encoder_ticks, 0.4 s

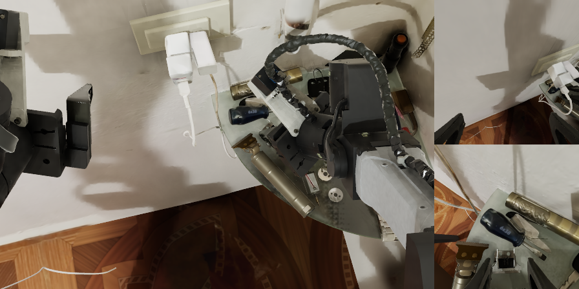R joints 12 102 52 -7 -25 -35, 375 -73 30, 38 52 -76, 82 -57 2, 41. L joints -23 53 65 -49 -19 -12, 273 173 295, 82 1 -57, -1 -100 -3, 93. Camera 53 -31 807, 34 5 -94, 13 -99 0
2188,3213,2639,1966,1759,1645,41,1784,2653,2792,1486,1828,1908,93

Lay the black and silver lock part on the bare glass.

2191,3215,2637,1975,1759,1652,41,1784,2653,2792,1486,1828,1908,93
